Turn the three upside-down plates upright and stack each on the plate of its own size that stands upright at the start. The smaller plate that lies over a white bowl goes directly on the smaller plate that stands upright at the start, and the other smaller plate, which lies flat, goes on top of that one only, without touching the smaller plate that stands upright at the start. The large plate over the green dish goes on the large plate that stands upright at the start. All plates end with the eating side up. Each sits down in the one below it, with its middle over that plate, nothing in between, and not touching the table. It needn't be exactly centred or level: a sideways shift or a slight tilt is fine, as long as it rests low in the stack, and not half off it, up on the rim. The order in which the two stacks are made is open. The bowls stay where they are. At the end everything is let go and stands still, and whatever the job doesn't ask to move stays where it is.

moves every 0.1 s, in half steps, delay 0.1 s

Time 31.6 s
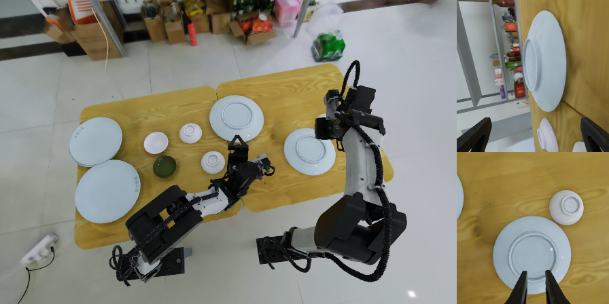C567 R579663341506588546600492502020 L507684336501535594499594465094

L500534536
L500532542
L500518548
L506510550500504496500
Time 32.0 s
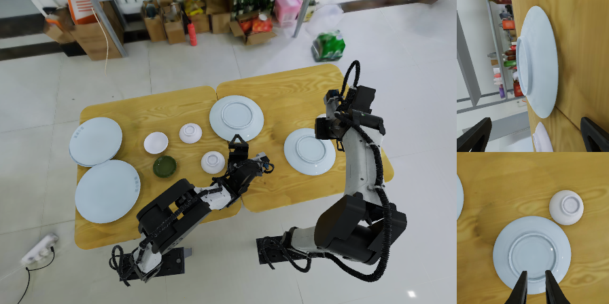C567 R579663341506588546600492502020 L506689340499535594498594465094

L506510532498506498500
L509510528496508498500
L509510524496510498500
L509510528496508498500
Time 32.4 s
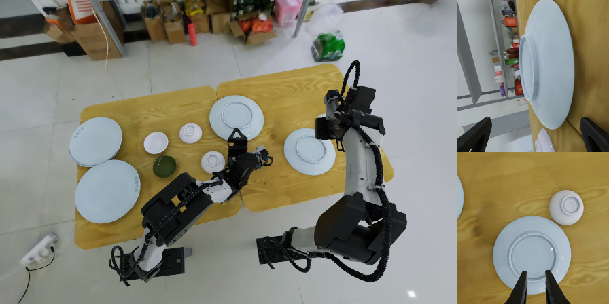C567 R579663341506588546600492502020 L506689346497533594500594467094

L507510522496508500500
L507512518494508500500
L507512516494508500500
L507512518494508500500
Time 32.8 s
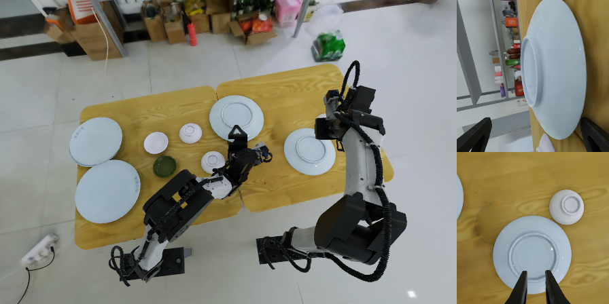C567 R579663341506589546600492502020 L506689350498533594500594467094

L505514520494508502500
L505516520494508502500
L505516514494508502500
L506514508492508502500
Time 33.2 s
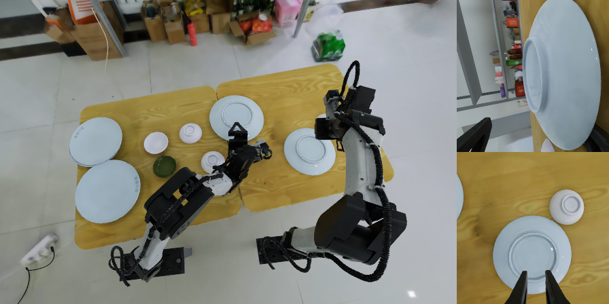C567 R579663341506589546600492502020 L507688352498532595501595468094

L506514502492508502500
L506514502492508502500
L504514502492508502500
L504514502492508502500
